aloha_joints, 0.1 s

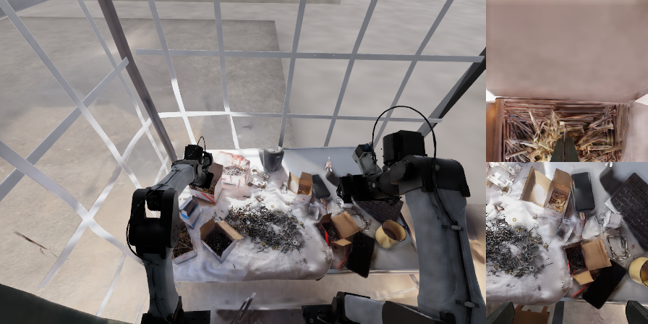R joints -12 77 97 -85 -6 -12, 270 -287 310, 44 2 -90, 3 -100 0, 92. L joints -5 121 90 -35 5 12, 494 187 66, 40 -13 -91, -31 -95 -1, 3. Camera -44 48 813, 66 -3 -75, -4 -100 0
[-0.090, 2.105, 1.578, -0.617, 0.090, 0.206, 0.03, -0.205, 1.345, 1.698, -1.484, -0.107, -0.209, 1.00]

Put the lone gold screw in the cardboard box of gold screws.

[-0.090, 2.121, 1.576, -0.616, 0.087, 0.206, 0.00, -0.205, 1.345, 1.698, -1.484, -0.107, -0.209, 1.00]
